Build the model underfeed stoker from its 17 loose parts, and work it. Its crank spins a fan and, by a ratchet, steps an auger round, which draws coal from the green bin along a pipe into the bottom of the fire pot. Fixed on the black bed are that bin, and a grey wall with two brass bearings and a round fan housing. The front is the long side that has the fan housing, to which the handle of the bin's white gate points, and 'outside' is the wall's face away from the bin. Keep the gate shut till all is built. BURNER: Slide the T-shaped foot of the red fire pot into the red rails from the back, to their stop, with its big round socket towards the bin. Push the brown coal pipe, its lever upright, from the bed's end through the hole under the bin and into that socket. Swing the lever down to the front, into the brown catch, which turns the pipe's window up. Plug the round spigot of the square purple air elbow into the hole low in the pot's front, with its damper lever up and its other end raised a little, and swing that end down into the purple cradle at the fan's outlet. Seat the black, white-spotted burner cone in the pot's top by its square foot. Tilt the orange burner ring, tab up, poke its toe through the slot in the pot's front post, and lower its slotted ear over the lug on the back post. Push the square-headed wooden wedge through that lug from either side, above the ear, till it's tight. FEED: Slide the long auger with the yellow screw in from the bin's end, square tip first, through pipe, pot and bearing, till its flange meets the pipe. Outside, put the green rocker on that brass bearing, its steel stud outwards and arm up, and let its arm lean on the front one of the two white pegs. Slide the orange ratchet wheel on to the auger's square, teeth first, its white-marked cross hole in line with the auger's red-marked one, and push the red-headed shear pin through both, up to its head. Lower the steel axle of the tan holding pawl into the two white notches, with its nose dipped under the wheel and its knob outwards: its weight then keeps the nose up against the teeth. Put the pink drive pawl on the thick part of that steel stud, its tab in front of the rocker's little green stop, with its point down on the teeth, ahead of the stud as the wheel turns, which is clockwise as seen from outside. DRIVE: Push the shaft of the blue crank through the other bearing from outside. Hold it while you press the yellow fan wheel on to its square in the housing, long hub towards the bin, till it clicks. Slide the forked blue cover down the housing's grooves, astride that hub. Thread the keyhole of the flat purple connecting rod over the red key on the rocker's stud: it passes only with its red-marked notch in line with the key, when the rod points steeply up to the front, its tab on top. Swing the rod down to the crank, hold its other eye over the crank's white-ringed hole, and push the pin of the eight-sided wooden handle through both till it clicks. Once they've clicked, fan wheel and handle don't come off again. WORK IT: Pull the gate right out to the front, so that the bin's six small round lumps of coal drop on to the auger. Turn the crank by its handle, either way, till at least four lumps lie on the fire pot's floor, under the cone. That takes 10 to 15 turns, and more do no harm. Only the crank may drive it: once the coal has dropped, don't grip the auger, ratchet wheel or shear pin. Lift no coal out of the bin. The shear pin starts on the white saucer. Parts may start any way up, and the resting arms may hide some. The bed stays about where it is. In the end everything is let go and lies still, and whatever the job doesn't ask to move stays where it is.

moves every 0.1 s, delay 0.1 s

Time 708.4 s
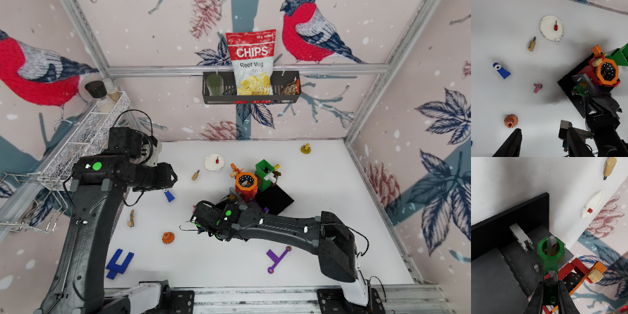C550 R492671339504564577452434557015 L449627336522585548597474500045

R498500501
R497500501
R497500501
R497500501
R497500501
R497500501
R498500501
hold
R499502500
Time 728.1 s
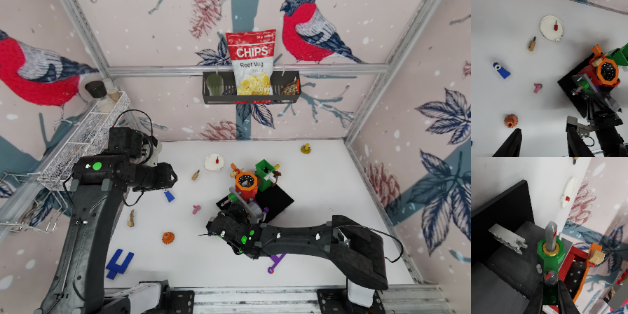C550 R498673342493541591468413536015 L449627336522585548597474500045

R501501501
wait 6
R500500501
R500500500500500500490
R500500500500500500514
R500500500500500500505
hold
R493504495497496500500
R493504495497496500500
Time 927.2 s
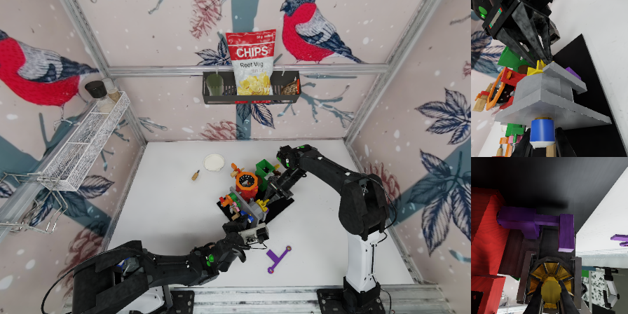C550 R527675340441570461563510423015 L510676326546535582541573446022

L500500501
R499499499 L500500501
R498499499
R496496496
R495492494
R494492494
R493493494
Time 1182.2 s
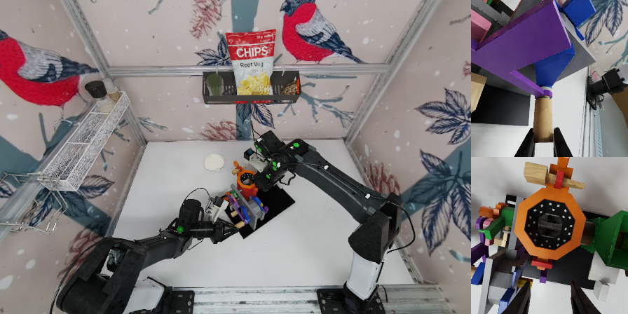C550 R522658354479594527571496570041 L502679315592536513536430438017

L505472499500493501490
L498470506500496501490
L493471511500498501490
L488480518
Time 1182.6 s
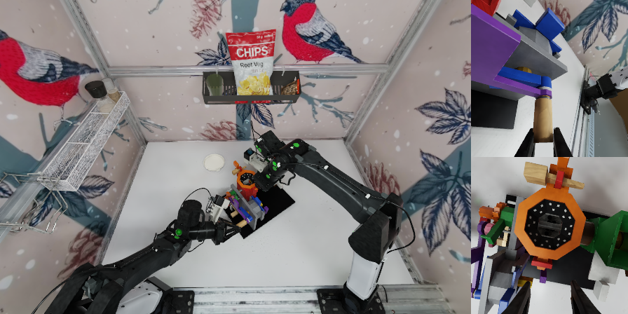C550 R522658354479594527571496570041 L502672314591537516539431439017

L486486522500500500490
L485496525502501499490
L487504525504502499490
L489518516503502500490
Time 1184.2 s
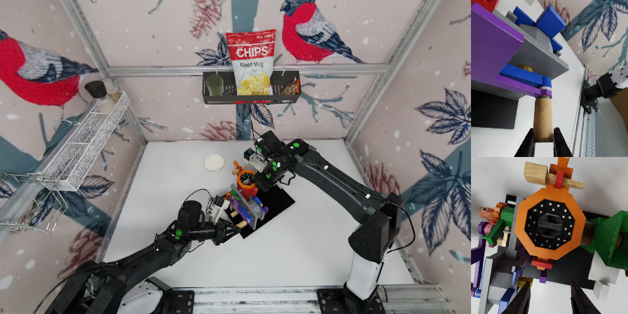C550 R522658354479594527571496570041 L503673314592537516538431439017

L488482519500500500490
L485492523
L484501524
L487516518
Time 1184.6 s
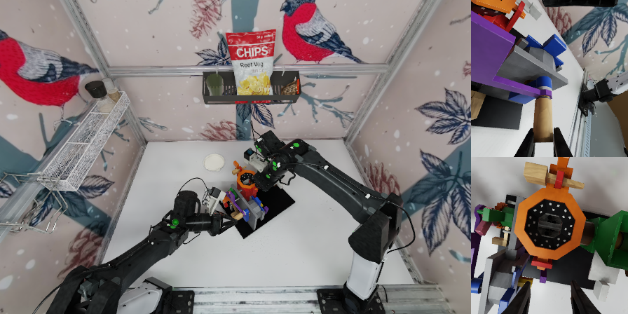C550 R522658354479594527571496570041 L498668321591537516539429441017

L489526512502501501490
L496531503501501501490
L502533496501500501490
L508527488
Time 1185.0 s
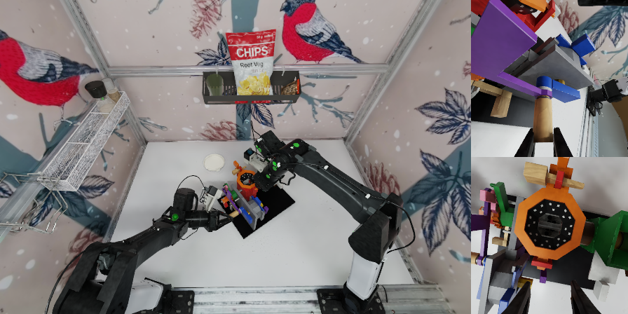C550 R522658354479594527571496570041 L496677323591539515540428443017

L511521485503499500490
L513507483503497499490
L513497483504495499490
L511485488502494500490
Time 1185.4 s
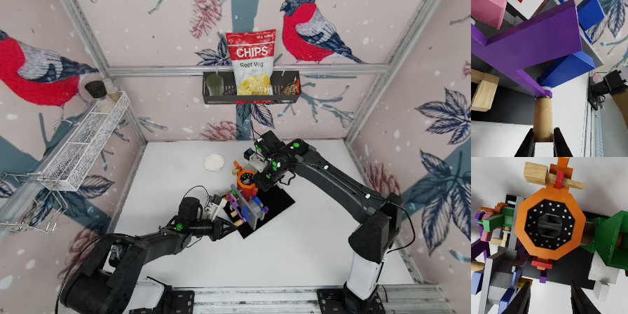C550 R522658354479594527571496570041 L500681317592537513537429439017

L509476493501493501490
L503472500500495501490
L498470504501496501490
L493475512499498501490
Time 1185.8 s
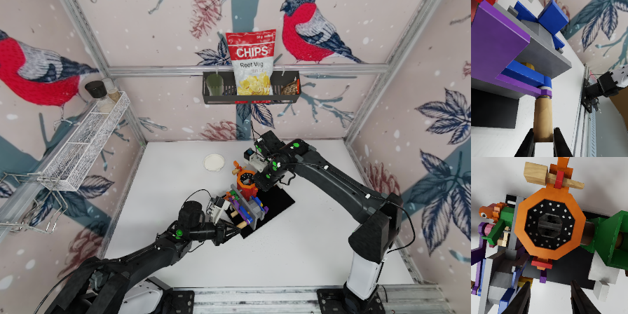C550 R522658354479594527571496570041 L502673314592537516538431438017

L489479517
L486487521
L484495524
L487508521
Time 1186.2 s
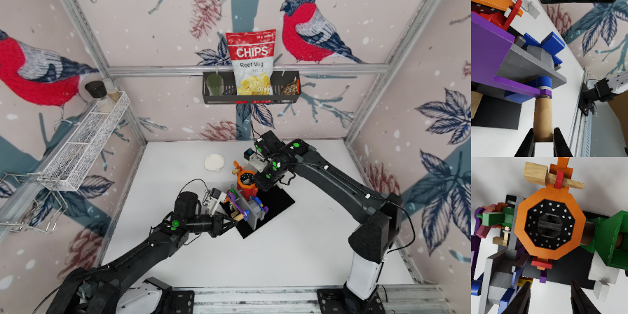C550 R522658354479594527571496570041 L499668320591537516539430441017

L488517518503501500490
L494521510502501500490
L498521503
L501517498502501499490
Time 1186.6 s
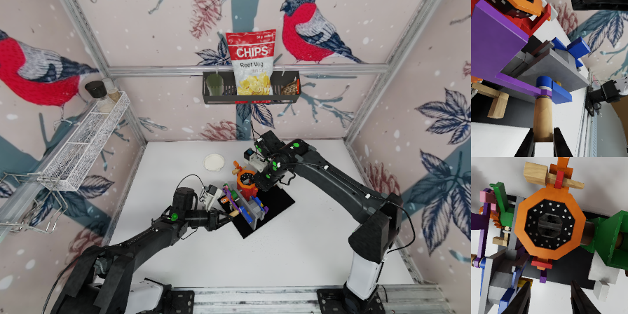C550 R522658354479594527571496570041 L496674324591539516540429443017

L501514497
L501511497
L501510496
L502510494
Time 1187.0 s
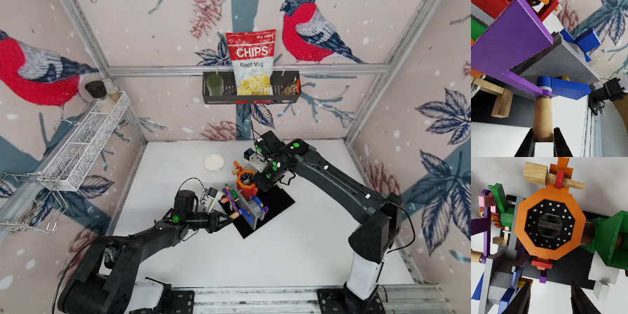C550 R522658354479594527571496570041 L496678324591537516539429441017

L503510493501499500490
L505511492501499500490
L506510492
L504508493
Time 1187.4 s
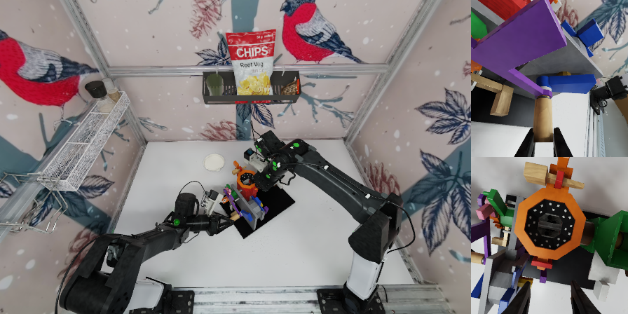C550 R522658354479594527571496570041 L497680322591537516539430440017

L502505496
L501503499
L501502499
L501502499
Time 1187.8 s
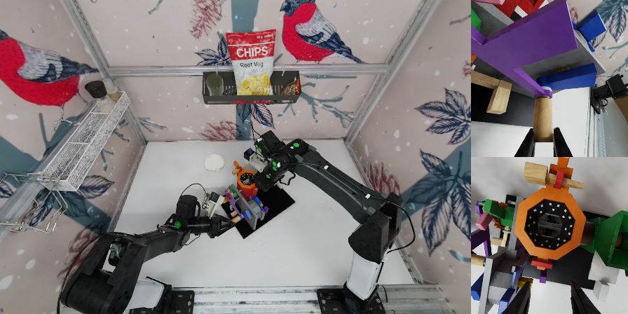C550 R522658354479594527571496570041 L497680321592537516539430440017

L500502499
L500502499
L500502499
L500502499
L500502499
L500502499
L500502499
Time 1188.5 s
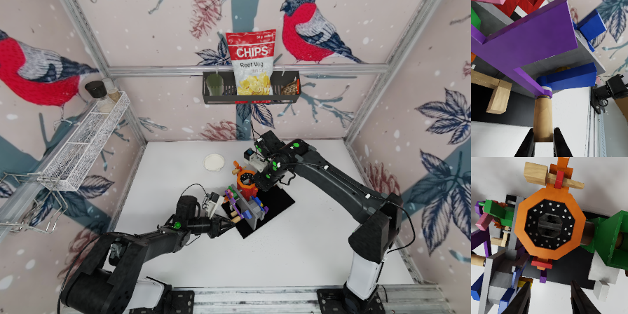C550 R522658354479594527571496570041 L497681321592537516539430440017

hold
hold
hold
hold
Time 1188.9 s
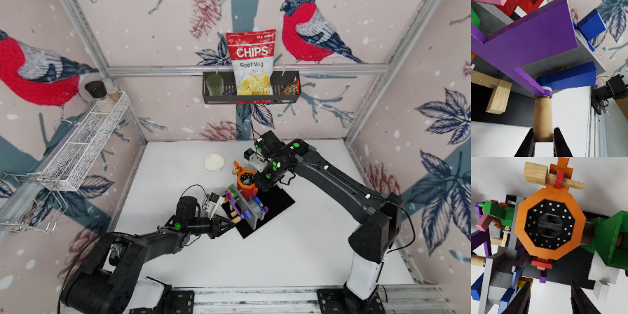C550 R522658354479594527571496570041 L498681321592537517539430440017

L500501500500500500530
L500501500500500500530
L500501500500500500524
L499502500
L499503499
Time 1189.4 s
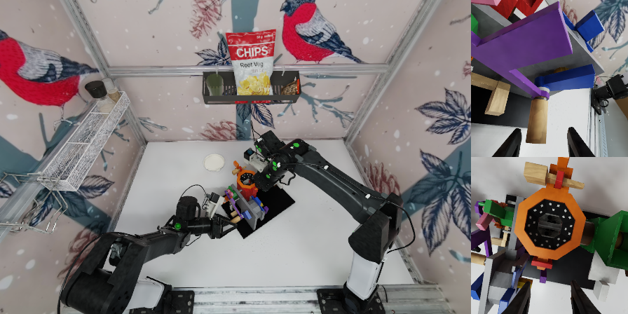C550 R522658354479594527571496570041 L498680321592536517538431439045

L499503499
L499503499
L499502500
L499502500
L499502500
L499502500
L499502500
L499502500
L499502500
L499502500
hold
L496498498500501500500
L492495497501502500500
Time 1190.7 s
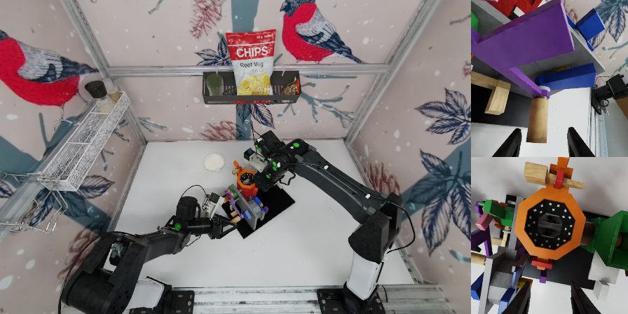C550 R522658354479594527571496570041 L498681321592536517539431439045

L485487497503502500500
L480478500505502499500
L476474498505502498500
L474475495504503498500
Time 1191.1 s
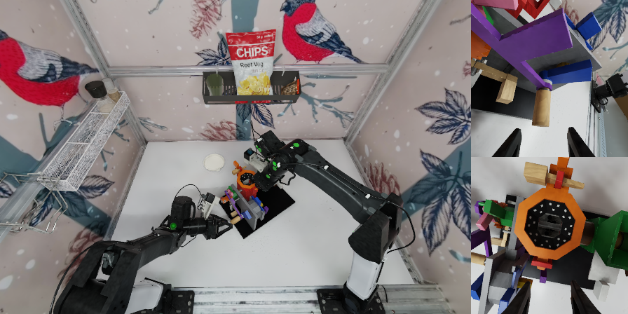C550 R522658354479594527571496570041 L493679321591537518540431439045

L474473490502504499500
L476468487501505499500
L481462486500505499500
L483459484499505498500
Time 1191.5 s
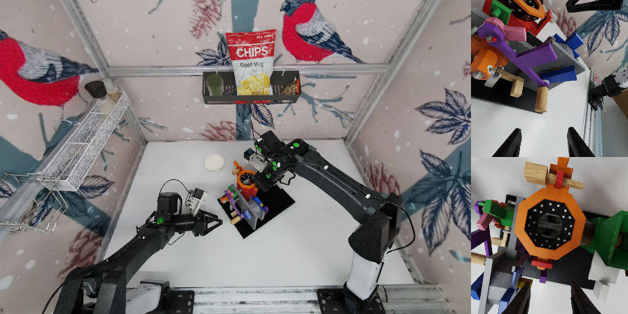C550 R522658354479594527571496570041 L484671322591536521541433437045

L489467483498504498500
L492474484498504498500
L497484485498504498500
L499488490499503498500
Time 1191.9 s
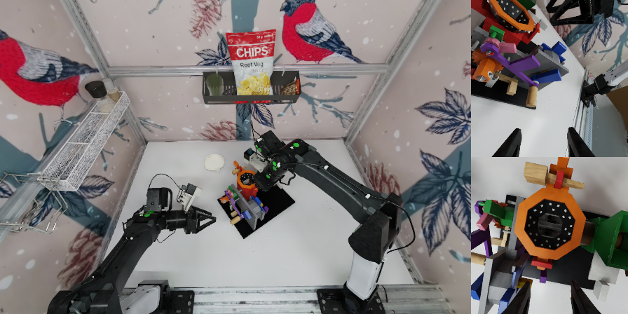C550 R522658354479594527571496570041 L480662319591536519540433437045

L500492493499502498500
L500495495499501498500
L500497497499501499500
L500500497499500499500
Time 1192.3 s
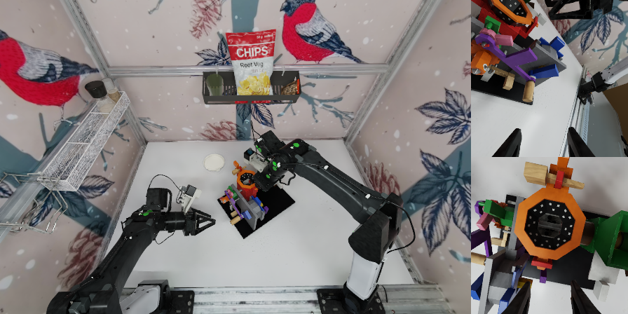C550 R522658354479594527571496570041 L480662318591537517539431439045

L500500497
L500500498
L500499498
L500499498
L500499498
L500499498
L500499498
L500499498
L500499498
L500498498
L500498498
L500498499
L500498499
L500497499
L500497499
L500497499
L500497499
L500497499
L500497499
L500498499
hold
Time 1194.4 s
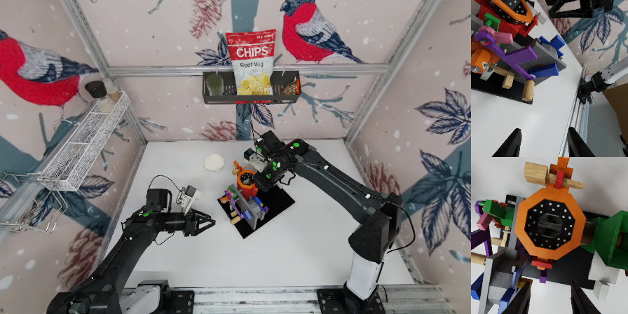C550 R522658354479594527571496570041 L480663317591537517539431439045

hold
hold
hold
hold
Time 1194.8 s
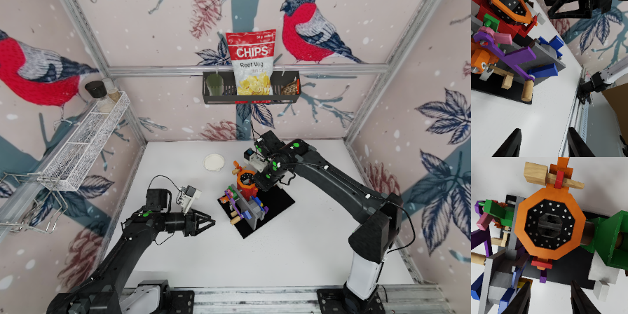C550 R522658354479594527571496570041 L480662317592537517539431439045

hold
hold
hold
hold
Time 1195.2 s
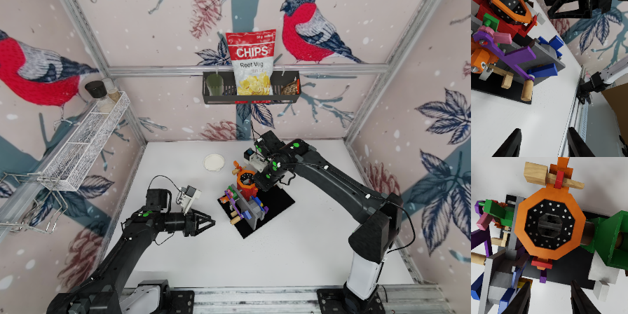C550 R522658354479594527571496570041 L480662317592537517539430440045

hold
hold
hold
hold
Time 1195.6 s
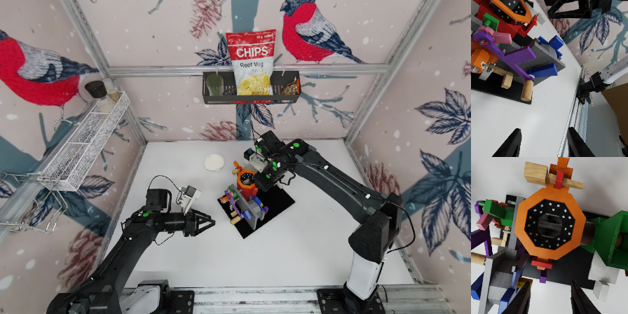C550 R522658354479594527571496570041 L480662317592537517539430440045

done
